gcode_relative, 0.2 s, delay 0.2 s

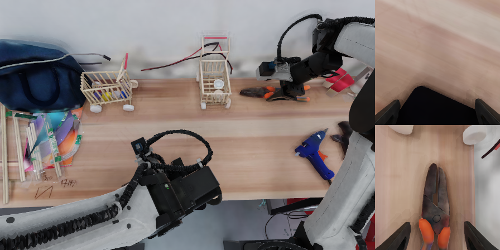R 448 -269 29, 17 47 -87, 98 0 19, 68. L 190 71 18, 54 21 -82, 42 -91 4, 94. Camera 57 4 545, 46 -3 -89, -3 -100 2

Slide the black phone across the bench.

T1 G91 G1 X0.6 Y0.5 Z0.6 A0.0 B0.0 C0.0 S68.5
T2 G91 G1 X0.4 Y-0.4 Z0.1 A-0.1 B-0.1 C0.1 S94.0
